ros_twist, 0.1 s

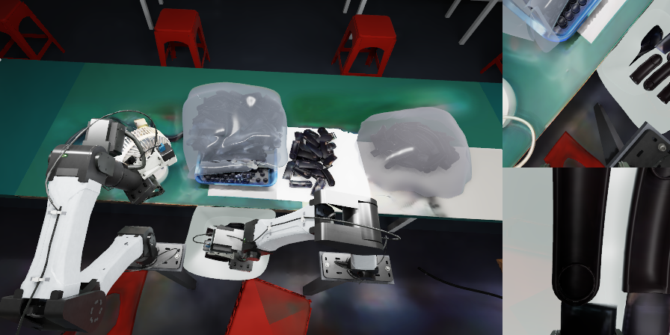R 20 43 -34, 2 19 -98, 100 -7 0, 31. L 137 260 212, 26 -31 -91, -75 -66 0, 41. Camera -154 9 842, 50 1 -87, 5 -100 2

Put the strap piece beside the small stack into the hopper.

right_twist: {linear: {x: -0.008, y: 0.005, z: -0.009}, angular: {x: 0.01, y: 0.04, z: 0.04}}
right_gripper: {position: 0.044}
left_twist: {linear: {x: 0.000, y: 0.000, z: 0.000}, angular: {x: 0.00, y: 0.00, z: 0.00}}
left_gripper: {position: 0.041}
